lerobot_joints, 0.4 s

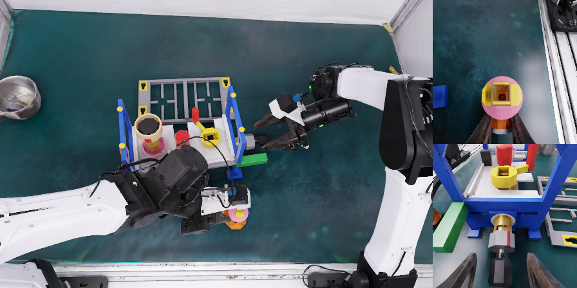R joints 5 128 83 -65 -65 -109, 335 -127 64, -21 90 -39, 98 20 -7, 59. L joints -54 88 39 -2 25 27, 152 -29 66, -1 -71 -70, -100 1 1, 20. Camera -14 21 724, 44 -5 -90, -2 -100 5
{"right_j1.pos": 4.6, "right_j2.pos": 127.7, "right_j3.pos": 82.6, "right_j4.pos": -65.2, "right_j5.pos": -65.3, "right_j6.pos": -109.4, "right_grip.pos": 63, "left_j1.pos": -54.4, "left_j2.pos": 88.5, "left_j3.pos": 39.3, "left_j4.pos": -2.0, "left_j5.pos": 25.4, "left_j6.pos": 26.9, "left_grip.pos": 22}

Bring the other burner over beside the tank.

{"right_j1.pos": 4.6, "right_j2.pos": 127.7, "right_j3.pos": 82.6, "right_j4.pos": -65.2, "right_j5.pos": -65.3, "right_j6.pos": -109.4, "right_grip.pos": 64, "left_j1.pos": -53.2, "left_j2.pos": 91.6, "left_j3.pos": 38.5, "left_j4.pos": 0.2, "left_j5.pos": 27.1, "left_j6.pos": 27.8, "left_grip.pos": 0}
